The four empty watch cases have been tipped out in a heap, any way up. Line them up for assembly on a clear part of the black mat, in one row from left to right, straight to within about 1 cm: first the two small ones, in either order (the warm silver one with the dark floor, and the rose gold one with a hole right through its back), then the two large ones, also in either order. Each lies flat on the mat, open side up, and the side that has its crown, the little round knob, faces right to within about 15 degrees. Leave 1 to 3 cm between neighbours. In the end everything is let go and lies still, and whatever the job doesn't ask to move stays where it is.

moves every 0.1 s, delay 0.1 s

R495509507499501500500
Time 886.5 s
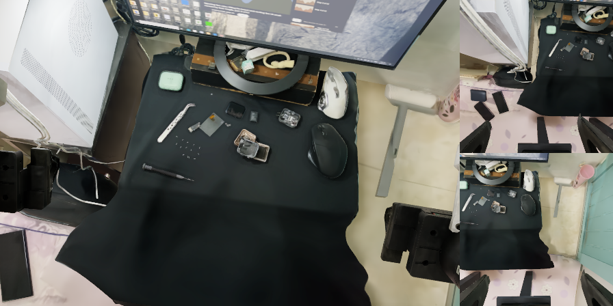C574 R558629269508588546599500483092 L435631289505589545599500489092

R489519514499502501500
R484528521498503501495
R484531521498505502495
R485532521498507501500
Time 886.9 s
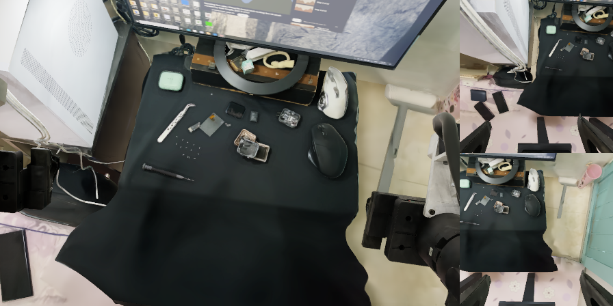C574 R552636275506589546599501485088 L435631289505589545599500489092

R491525515497507501500
R491526515497508501500
R489527519498507500500
R485532522498507501500
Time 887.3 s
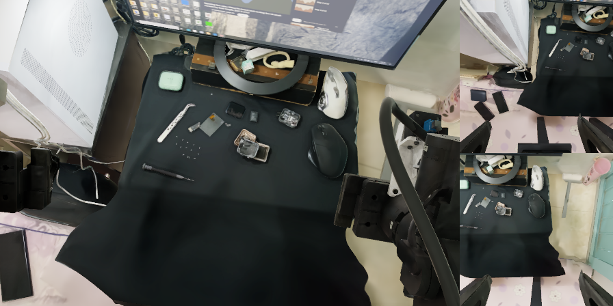C574 R547645281507590544598502482088 L435631289505589545599500489092

R490527516497507501500
R490526516497507500495
R489527519499507500495
R485532522498506500500
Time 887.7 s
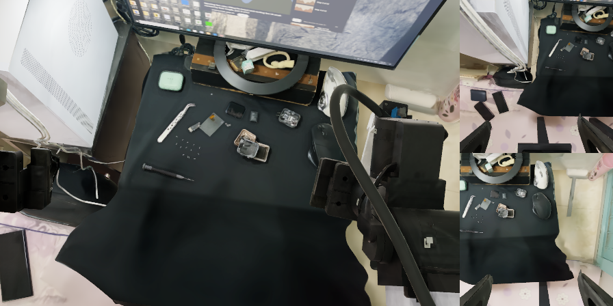C574 R542653288507591542598502479084 L435631289505589545599500489092

R490528515497506500500
R489527516497506500495
R488527519499506500495
R485532522498506500500
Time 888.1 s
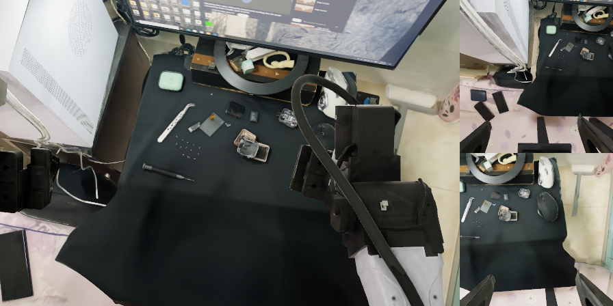C574 R538661293507592539597503476080 L435631289505589545599500489092

R489528515497506500500
R489527516498506500500
R488528519499506499500
R485533522498506499500
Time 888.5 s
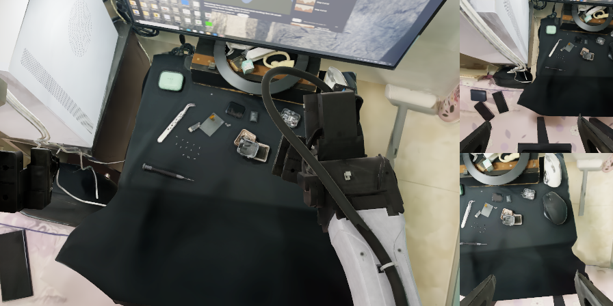C574 R532671300507592537596504472079 L435631289505589545599500489092

R488527516498505499500
R489524518499506500495
R487522523501506500495
R484527527500506500500
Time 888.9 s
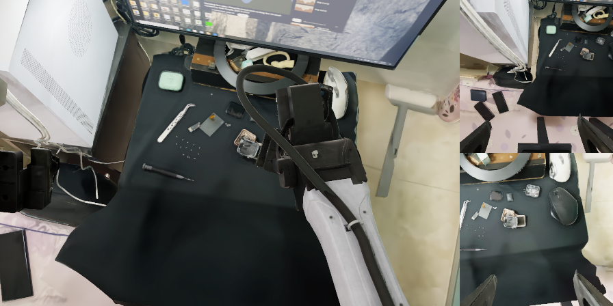C574 R527682305508594532595503469075 L435631289505589545599500489092

R487519523501505499500
R487516525502505499495
R486516529503506499495
R483522533503506500500
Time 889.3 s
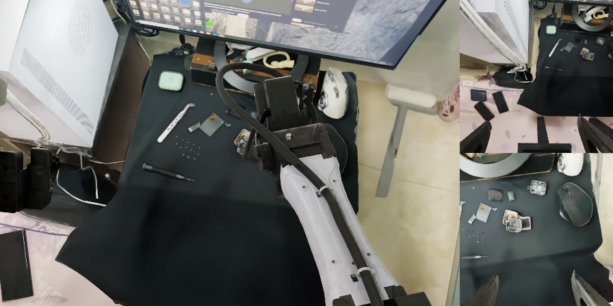C574 R522691311509595530594502466071 L435631289505589545599500489092

R487519524502505500500
R488520523502505500500
R487521527503505500500
R484526530502505500500
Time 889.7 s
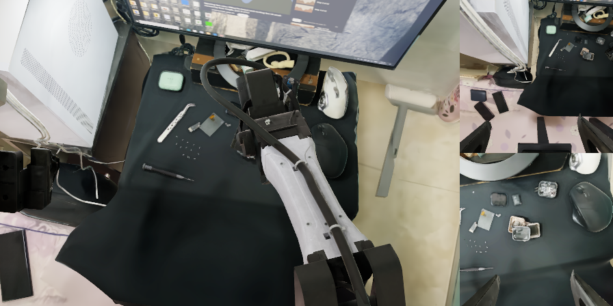C574 R518699316509596528593502463071 L435631289505589545599500489092

R487523522501504499500
R490525519502504499500
R492523519503504499500
R493525518503503499500
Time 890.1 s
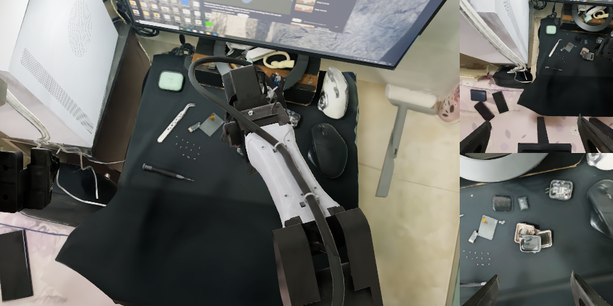C574 R513709321509596527592502461071 L435631289505589545599500489092

R493524515502503499500
R494517513502502499500
R495512513502502499500
R495509513503502499500
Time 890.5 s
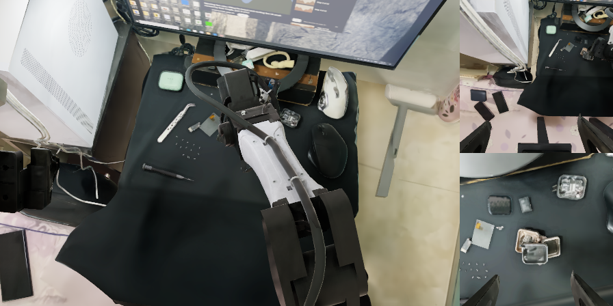C574 R512718323509596525591502460071 L435631289505589545599500489092

R496509512503502499500
R496509510503502498500
R496508510503502498500
R497507511503502498500
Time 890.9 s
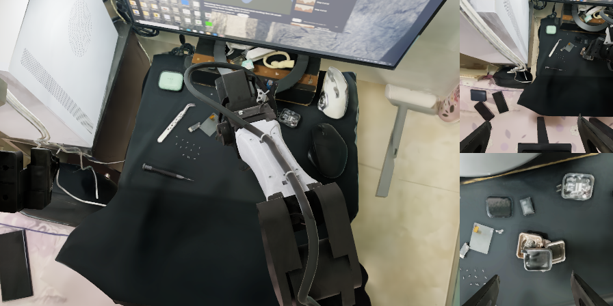C574 R511721324509596525591502459071 L435631289505589545599500489092

R497507511503502499500
R498506510503501499500
R498503508503501499500
R498501508503501498500
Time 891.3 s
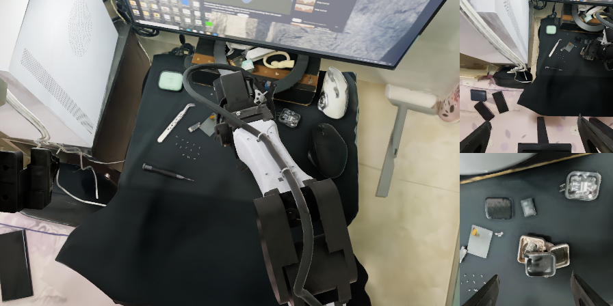C574 R510723325509596526591502458071 L435631289505589545599500489092

R498500507
R498500507
R498500507
R499500506
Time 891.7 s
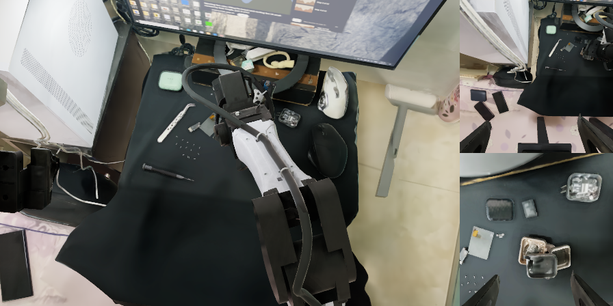C574 R510723326510596527591502458071 L435631289505589545599500489092

R500500504
R501500502
hold
hold
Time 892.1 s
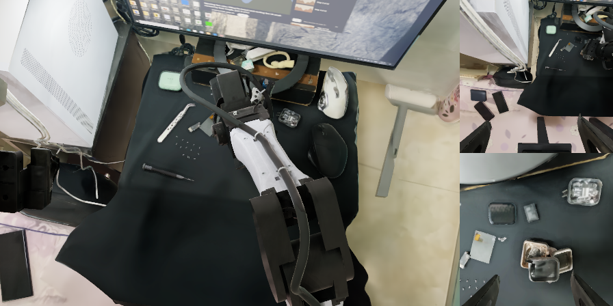C574 R510723327511595528591502458071 L435631289505589545599500489092

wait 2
R498506495497498501500
R496511490494496502500
R496516488493496502500
R496518488492496502500
R497515490494496502500
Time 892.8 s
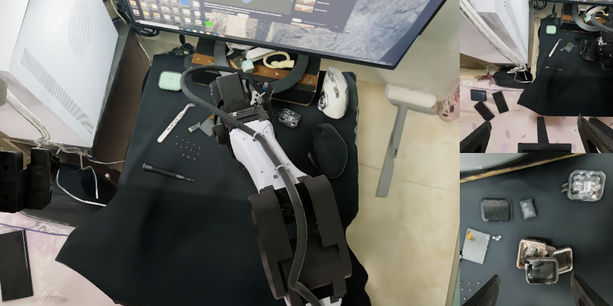C574 R510727325512596524591500458071 L435631289505589545599500489092

R497512491495497502500
R497510492496497502500
R498510492495497502500
R498509492496497502500
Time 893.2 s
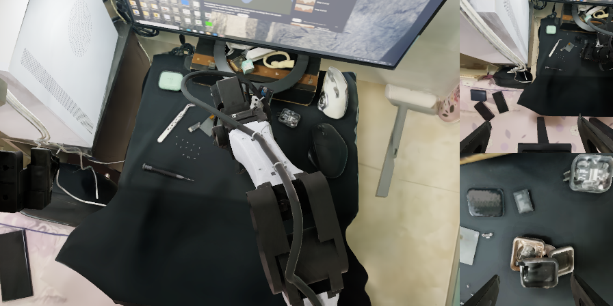C574 R510730323512597522591498458071 L435631289505589545599500489092

R497508493496497502500
R498508493496497501500
R498510492496497501500
R498508493496497501500
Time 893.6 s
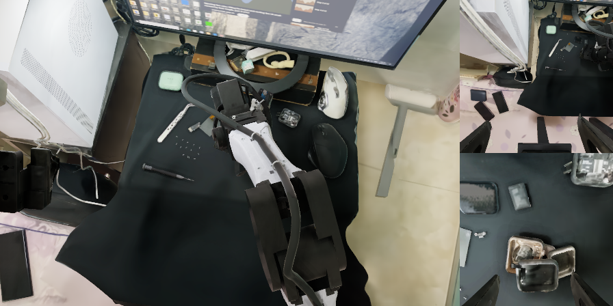C574 R510733322512597519591497458071 L435631289505589545599500489092

R498504494497497502500
R497502495497497502500
R497501495497497502500
R497501496498497502500
R497501496498497502500
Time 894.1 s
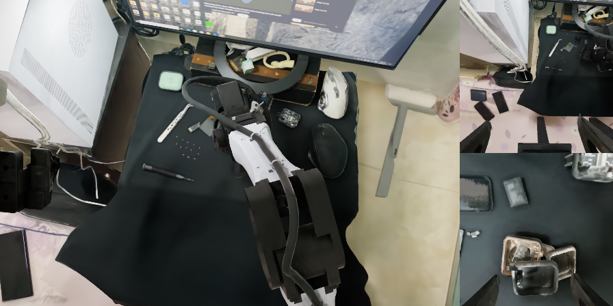C574 R510733322512598518591497459071 L435631289505589545599500489092

R498501496498498502500
R499501497
R500501497
hold
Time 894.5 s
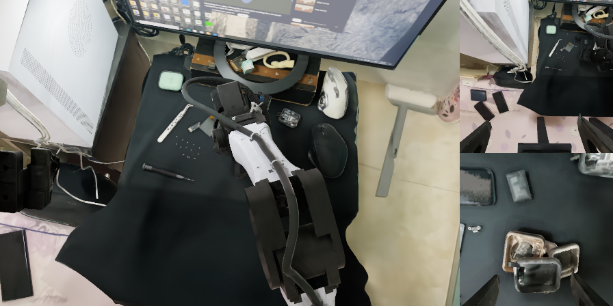C574 R510734321510598517592497460071 L435631289505589545599500489092

hold
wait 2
R501500499500500499495
R501500499500500499495
R501500499500500499490
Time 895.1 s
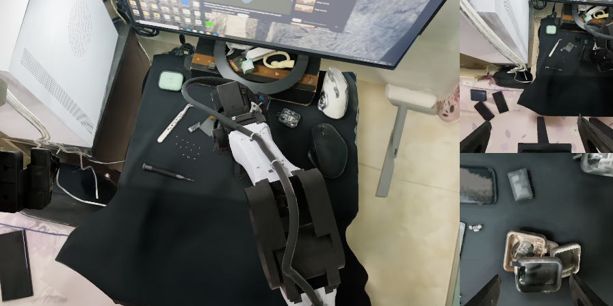C574 R509734321510598517592498461066 L435631289505589545599500489092

R501500499500500499490
R501500499500500499490
R501500499500500499490
R502500499500500499490
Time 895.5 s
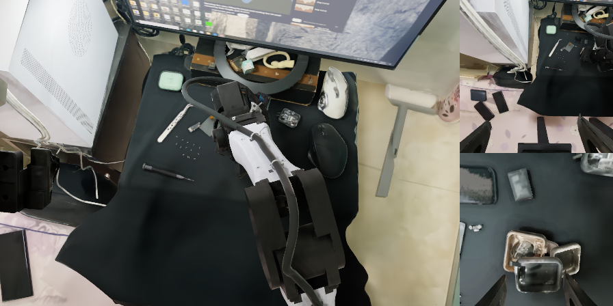C574 R509734321510598517592498461051 L435631289505589545599500489092

R501500500500500499490
R501499500500500499490
R501499501500500500490
R501499501500500500490
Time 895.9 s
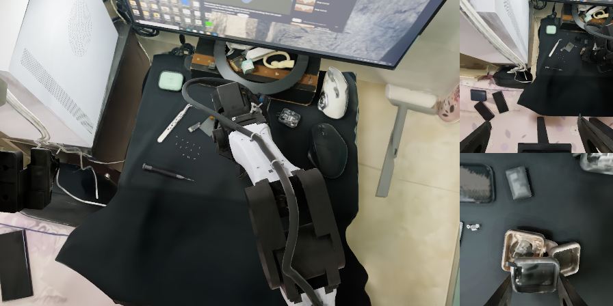C574 R510734321510598517592497461044 L435631289505589545599500489092

R501499501500500500495
R500499501500500500495
R500494504502500500495
R499488507503500501505
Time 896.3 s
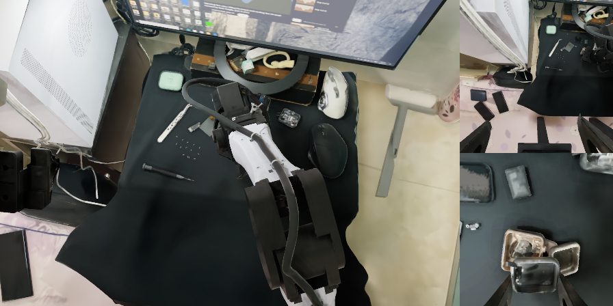C574 R510734320510598516592497461044 L435631289505589545599500489092

R498477511506500501500
R496466516508500502500
R498463514507493502500
R500461511506486501500
R501468505504479501500
R501477498501476501500
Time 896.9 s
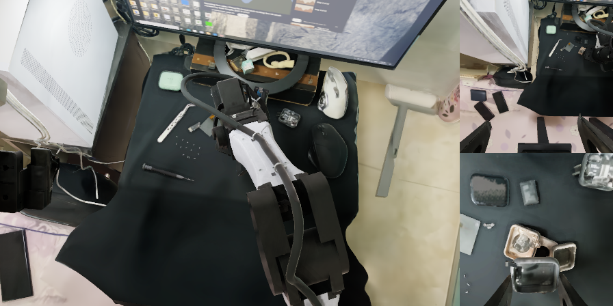C574 R509729322509598520595498468044 L435631289505589545599500489092

R503483496499474501500
R504485496499473502500
R503483497500473503500
R502482497501472503500
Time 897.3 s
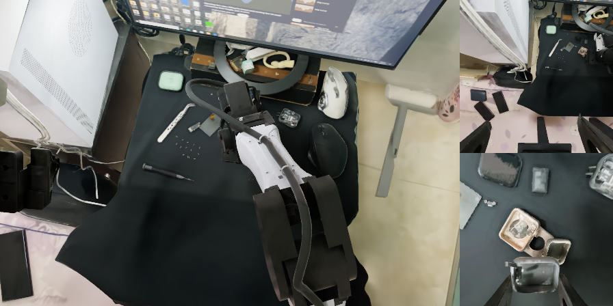C574 R511728318507598517600494493044 L435631289505589545599500489092

R501482498501472503500
R501483499501472504500
R501483499502472504500
R502484497502472505500
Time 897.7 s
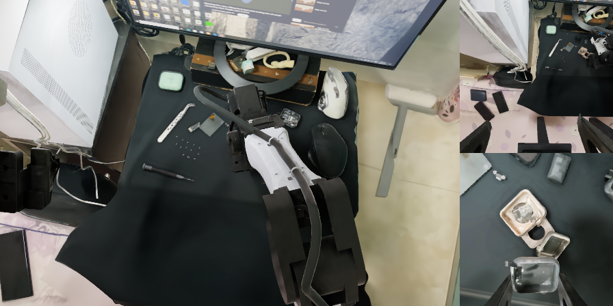C574 R514728314503599513597494524044 L435631289505589545599500489092

R501483497502472505500
R501483499503472505500
R500483499503472505500
R500484498503472506500
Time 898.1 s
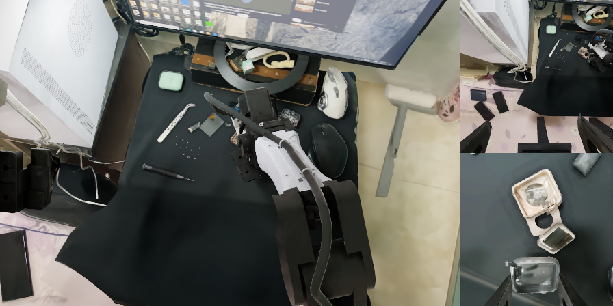C574 R515728311499599510589496546044 L435631289505589545599500489092

R501485497503472506500
R501485496503472506500
R501485496503471506500
R500484496504471507500
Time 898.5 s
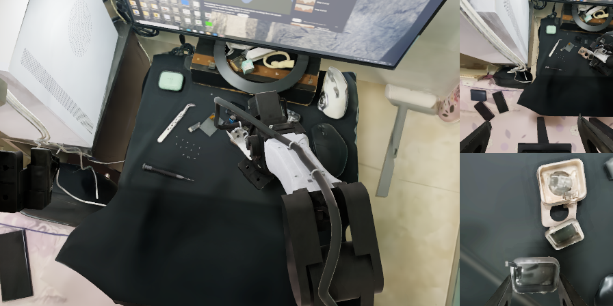C574 R517729308494600507571499571044 L435631289505589545599500489092

R500484496504472507500
R500484495504472507500
R500486495505472508500
R500487495505472508500
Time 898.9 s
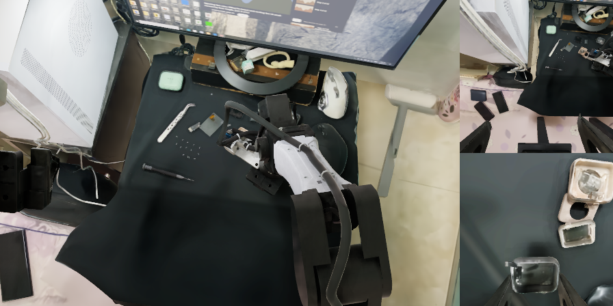C574 R519729305491599504552501586044 L435631289505589545599500489092

R500490495505472508500
R500493496505472508500
R498500498505478508500
R497505500505484507500
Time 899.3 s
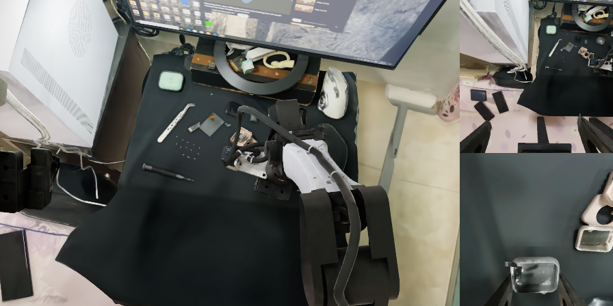C574 R521730302486599501527503596044 L435631289505589545599500489092

R496510500504490506500
R496510499502494506500
R497512498500497506500
R497514497499498506500
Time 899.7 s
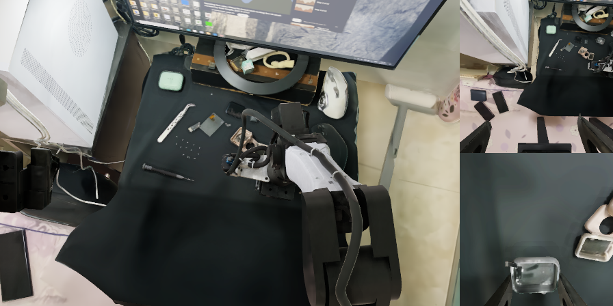C574 R521731303484599504516499599044 L435631289505589545599500489092

R497515497499500505500
R496514497499500505500
R496513497499501505500
R496513496498501505500
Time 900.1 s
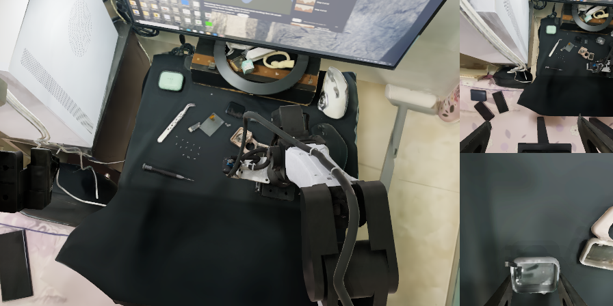C574 R521735303484599504514499599044 L435631289505589545599500489092

R496512496498501505500
R496509497499501505500
R496505499500501505500
R496504499500501505500
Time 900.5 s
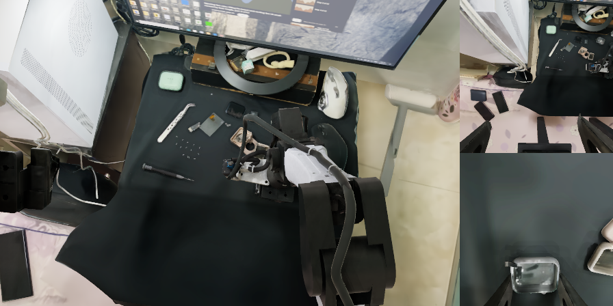C574 R521737302484599503514499599044 L435631289505589545599500489092

R496504498499501505500
R496504498499501505500
R497503497499501504500
R498502498499501503500
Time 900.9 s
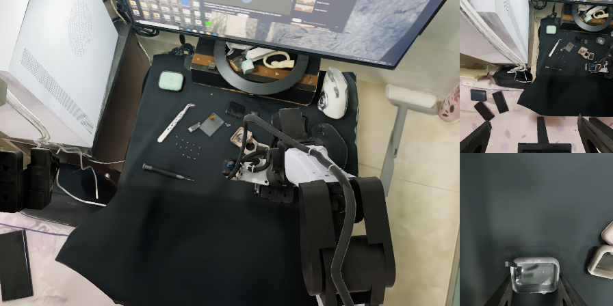C574 R520738302481598503515500599044 L435631289505589545599500489092

hold
hold
hold
hold
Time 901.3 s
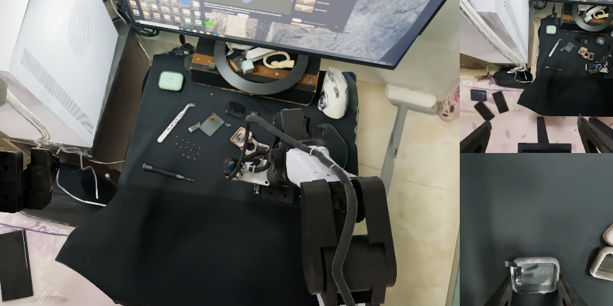C574 R520738302480598502515501599044 L435631289505589545599500489092

hold
R501501500500500500517
R501501500500500500517
R501501500500500499510
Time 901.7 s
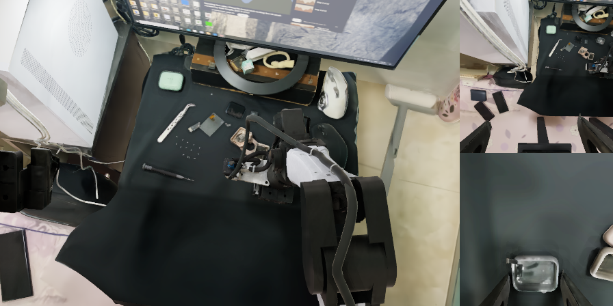C574 R520738302479598502515501599059 L435631289505589545599500489092

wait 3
R502495504502500499500
R501490507503500499500
R501479513506500499500
R501468520510500499500
R498456530512503499500
R495445540513507499500
R488450547510514498500
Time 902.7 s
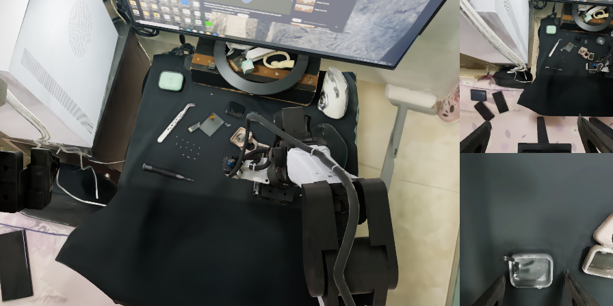C574 R520734305479598506517497599059 L435631289505589545599500489092

R483459552506519498500
R478471549502523499506
R475485543499524499506
R483497524497519499500
